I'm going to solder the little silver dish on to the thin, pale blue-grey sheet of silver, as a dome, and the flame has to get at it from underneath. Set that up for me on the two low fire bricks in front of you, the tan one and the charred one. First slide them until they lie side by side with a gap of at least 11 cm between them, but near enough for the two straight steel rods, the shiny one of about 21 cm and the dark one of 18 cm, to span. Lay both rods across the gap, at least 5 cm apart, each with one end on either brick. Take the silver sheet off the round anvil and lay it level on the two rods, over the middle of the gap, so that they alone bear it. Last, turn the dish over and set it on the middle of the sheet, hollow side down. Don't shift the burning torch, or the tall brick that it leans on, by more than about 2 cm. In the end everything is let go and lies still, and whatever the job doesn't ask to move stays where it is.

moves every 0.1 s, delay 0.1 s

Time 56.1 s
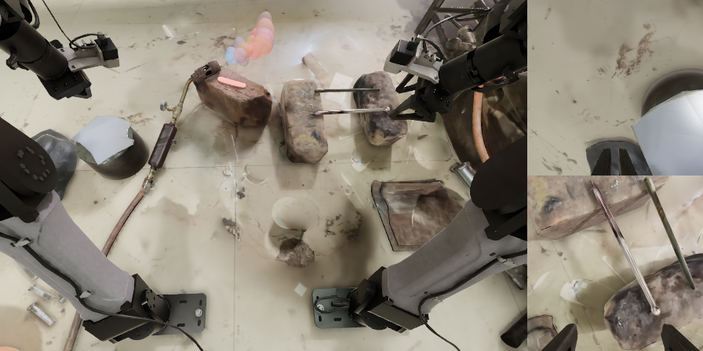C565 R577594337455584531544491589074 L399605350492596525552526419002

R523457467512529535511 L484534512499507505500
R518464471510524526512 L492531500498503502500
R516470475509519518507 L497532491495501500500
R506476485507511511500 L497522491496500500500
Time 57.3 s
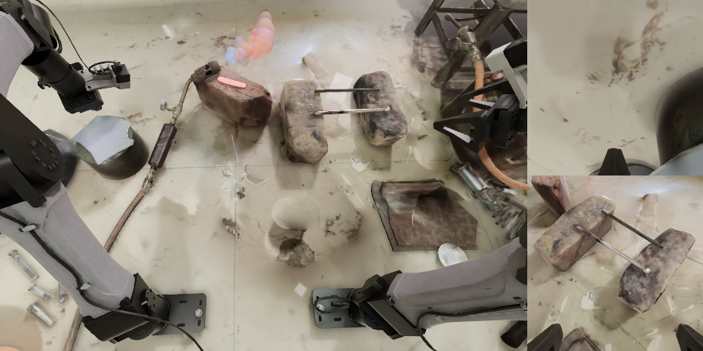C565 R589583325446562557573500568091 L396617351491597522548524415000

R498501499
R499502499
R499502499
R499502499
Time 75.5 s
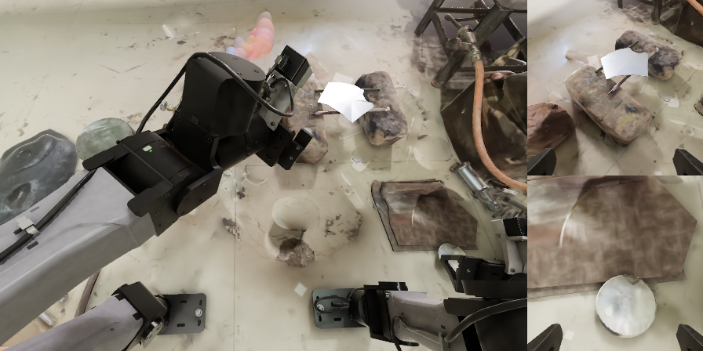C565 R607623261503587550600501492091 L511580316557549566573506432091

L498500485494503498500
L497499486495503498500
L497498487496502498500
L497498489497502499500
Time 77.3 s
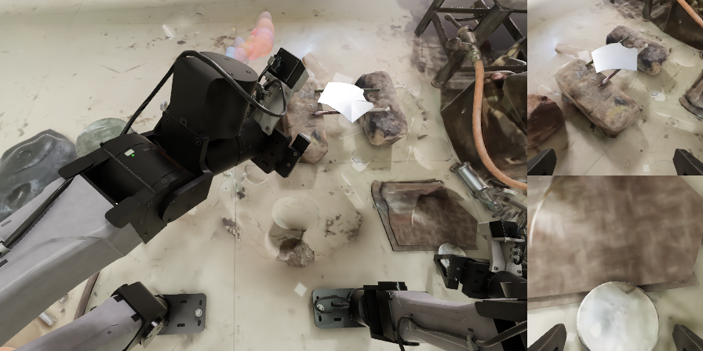C565 R608634263502587549599503490083 L511580312560551562571501430091

R501504505
R503500503
R502500503
R501500503
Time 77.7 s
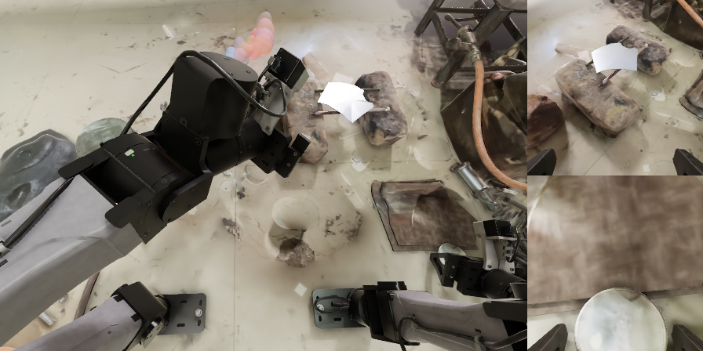C565 R609635263502587550599503490083 L511580312560551562571501430091

R501500503
R500500502
hold
hold
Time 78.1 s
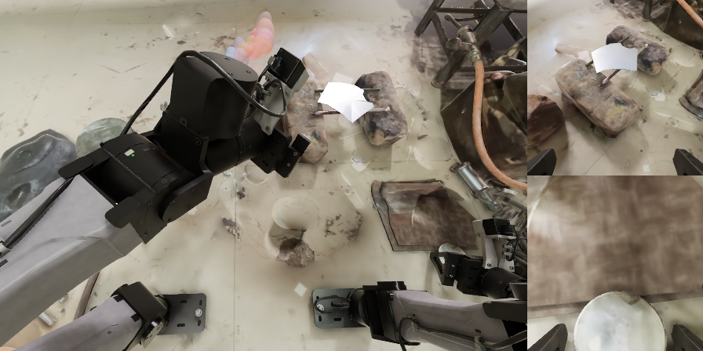C565 R609635264503587550600502491083 L511580312560551562571501430091

hold
R500500500500500500470
R500500500500500500470
R496499500500500502484
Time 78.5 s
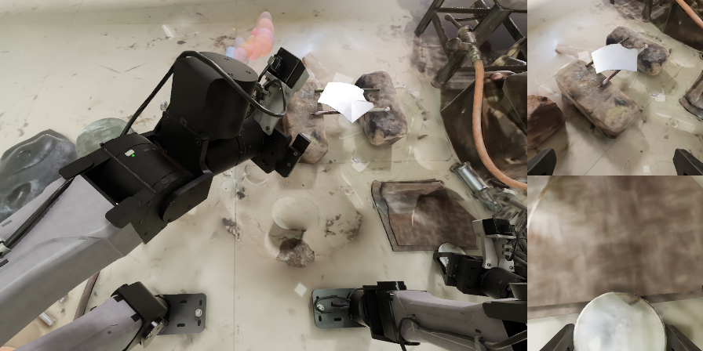C565 R609635264503587549600502491064 L511580312560550562571501430091

R493499500500500504490
R488488501501502507490
R482477502501504511490
R477457507504513515490
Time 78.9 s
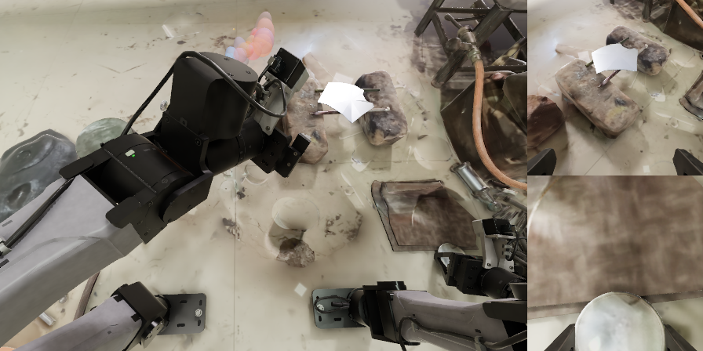C565 R606635264499587549599507490064 L511580312560550562571501430091

R479438513507520515490
R476433521511529516490
R468438529516534520490
R458450532518534526490 L501497500500500498500
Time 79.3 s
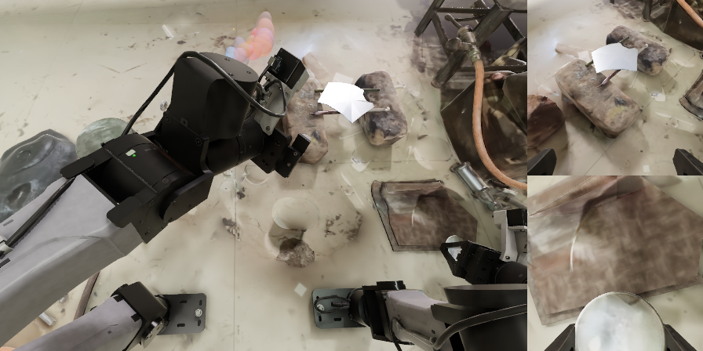C565 R601619268502584554594517469064 L511580312560551562571501430091

R454457533519532529490 L503494501500500496500
R451462532519529533490 L506489501499499487500
R450465532519526535490 L509484500497498479500
R451464532517522537490 L510481498495499471500
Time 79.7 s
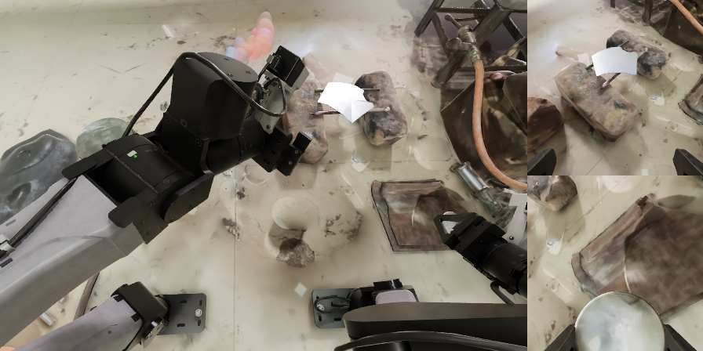C565 R589607278500575566575543451064 L512580313562547562572496431091

R451464531516519538490 L510474496494499465500
R452463531514515539490 L509469494495501462500
R454460531513512540490 L509464492495503460500
R455458531510509540490 L508462491496505460500
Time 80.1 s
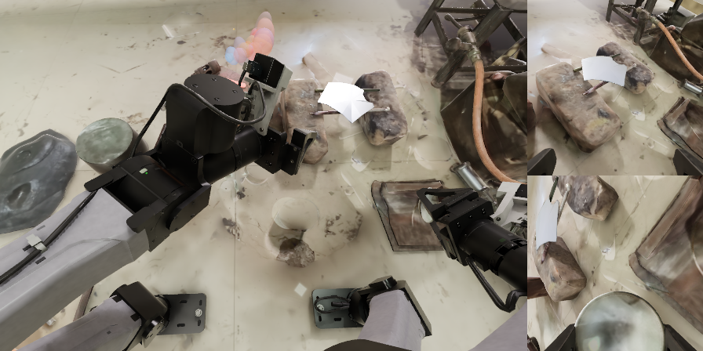C565 R574600287485565575548571448064 L514581312571534561570469436091

R457455531508506541490 L508462490496506461500
R459450532505503540490 L508462489496509463500
R460448532504501540490 L507462488496510464500
R461448533500499540490 L507464489496512467500
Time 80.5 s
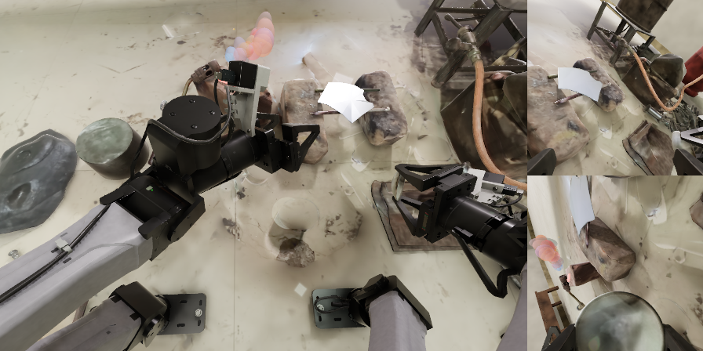C565 R559591295461554575515584447064 L516576311581512558554443437091

R461450533497498541490 L508471489495514469500
R461449533492496540490 L508477489493515472500
R461449532489494540490 L507478488493516473500
R460448531487493538490 L508479489493516476500
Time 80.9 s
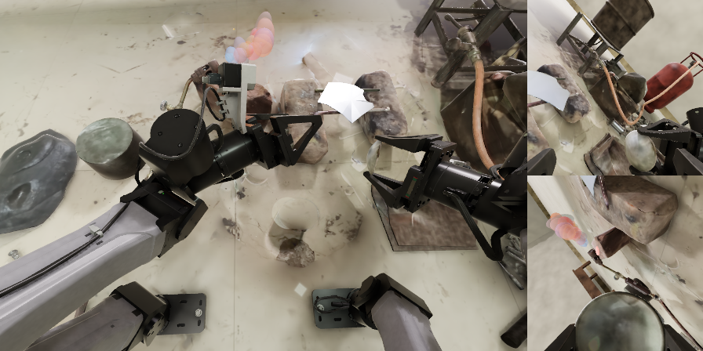C565 R545583304437543564485575435064 L518574310587495550530426440091

R460449530485492536490 L509482491494516478500
R464456526487491528490 L511487495494514483500
R468460523491490521490 L512492499494512487500
R481468515497493513490 L512493500496508493500
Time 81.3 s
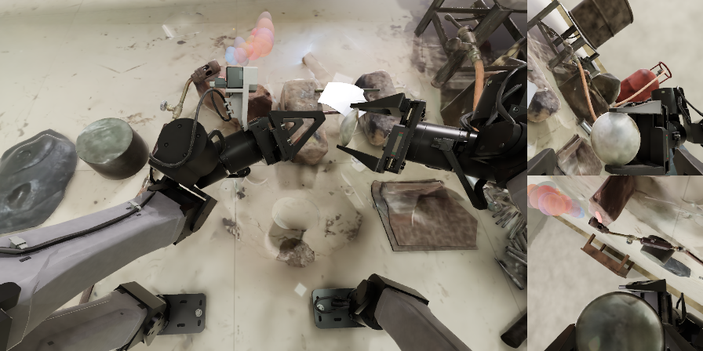C565 R533575312420534550473553420064 L522574310590485541511417445091

R491473508502496508490 L514491502499505496500
R498477504505499504490 L511486501502503498500
R499479503506499503490 L508486501503503498500
R500479503507499502490 L507489499503502498500
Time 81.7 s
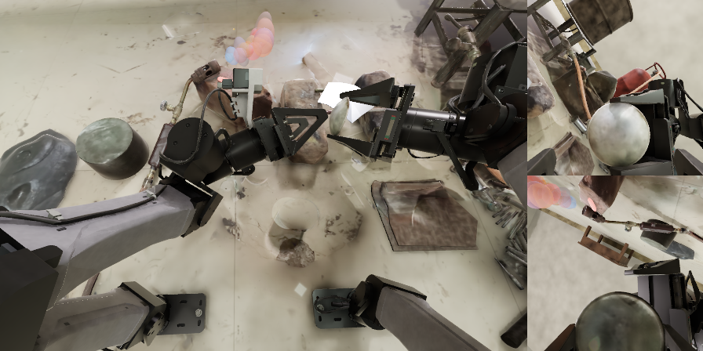C565 R531574313418532547471548417064 L523574311590484540508415447091

R500480503508499502490 L506490499502502499500
R500482502508499501490 L506490499502502499500
R499488501505499501490 L506490499502502499500
R499492500504499500490 L505492499
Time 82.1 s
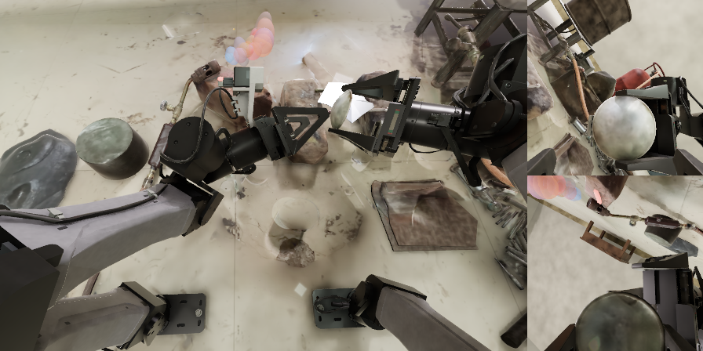C565 R530570314416528547471551419064 L524573311590483539507416446091

R500495499 L503496499
R500498498
hold
hold
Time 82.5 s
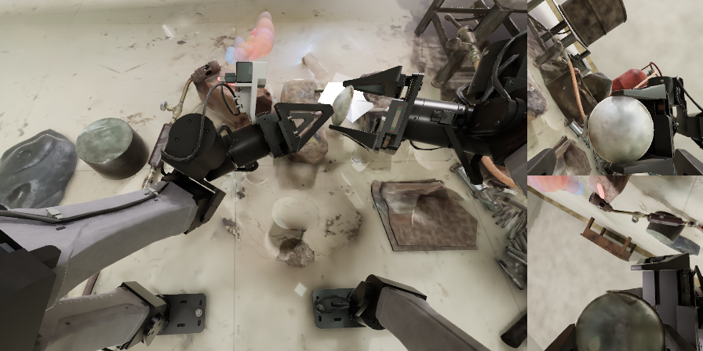C565 R530569314416527547471552420064 L525572311591481538506417445091

hold
hold
hold
hold
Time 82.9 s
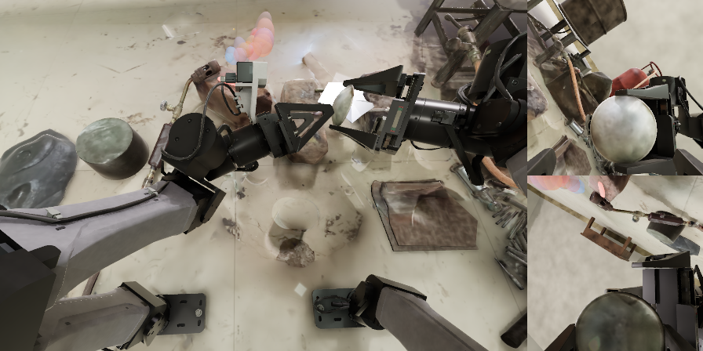C565 R530569314416527547472553420064 L525572311591482538506416446091

hold
hold
hold
hold
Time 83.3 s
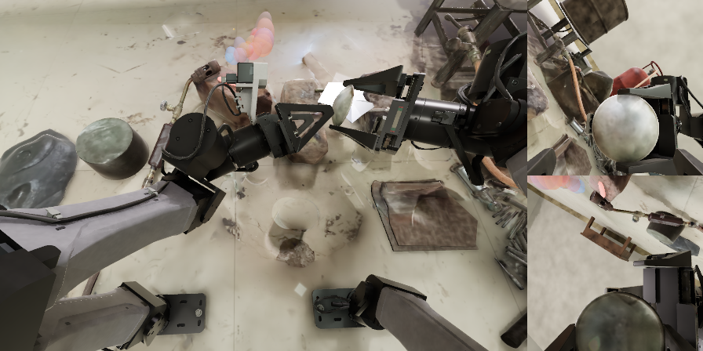C565 R530569314416527547472553420064 L525572311591483538506416446091

L507497500500503500500
L514495501499506501500
L519493504499506500494
L521499507498504501494
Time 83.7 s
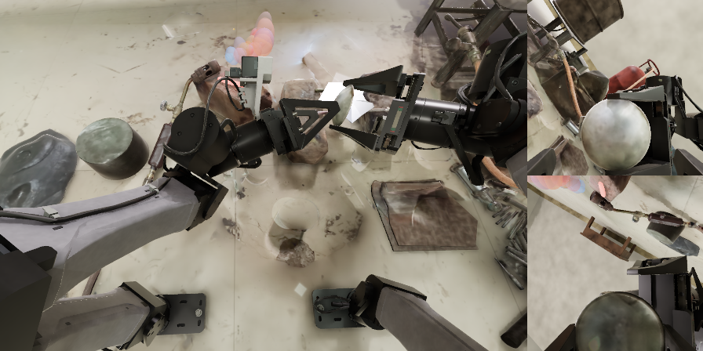C565 R530569314416527547472554420064 L528568311592480534503418443089

L519505507497502502494
L518506507497501502500
L511506506
L506507506
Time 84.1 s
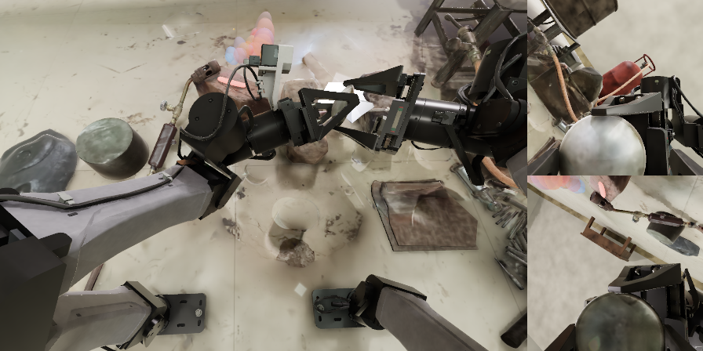C565 R530569314416527548472553420064 L534567311594481530501417444084

L502507505
L501507505
L501507505
L501507505
L500506505
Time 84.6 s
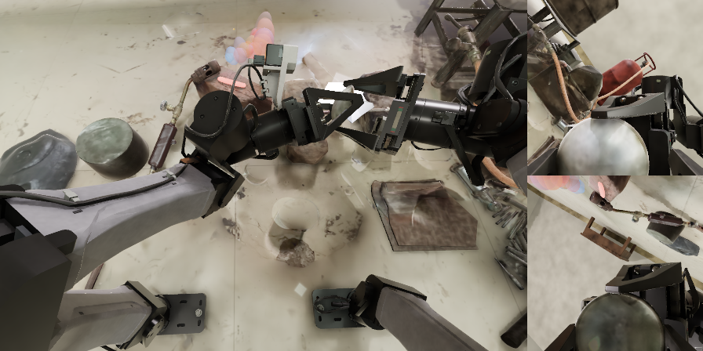C565 R530569314416527547472553420064 L534568311594482530502417445083

L500504505
L499501503
L499500502
hold
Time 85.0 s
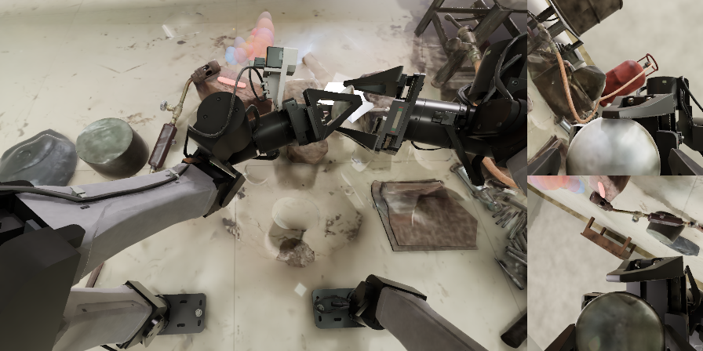C565 R530569314416527547472553420064 L534569312593483531503416446083

hold
hold
hold
L500500500500500500470
